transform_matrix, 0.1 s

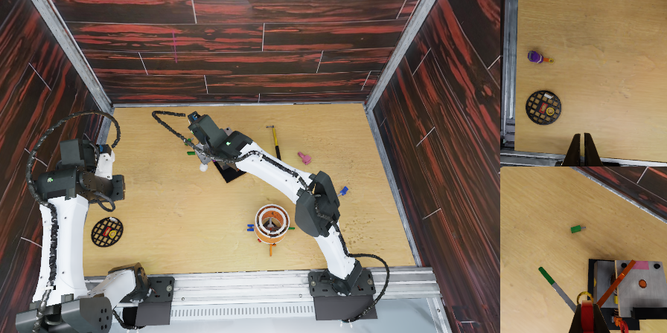R 407 106 191, 60 33 -73, 56 -83 9, 8. L 231 342 230, 37 3 -93, 8 -100 0, 7. Camera -108 -8 936, 50 -3 -86, -3 -100 1
right matrix: 0.572 0.557 0.602 0.407 0.457 -0.826 0.330 0.106 0.681 0.087 -0.727 0.191; gripper: 0.008
left matrix: 0.924 0.079 0.375 0.231 0.074 -0.997 0.027 0.342 0.376 0.003 -0.927 0.230; gripper: 0.007

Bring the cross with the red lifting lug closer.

right matrix: 0.511 0.666 0.543 0.371 0.480 -0.745 0.463 0.148 0.713 0.024 -0.700 0.189; gripper: 0.000
left matrix: 0.924 0.079 0.374 0.231 0.074 -0.997 0.027 0.342 0.375 0.003 -0.927 0.230
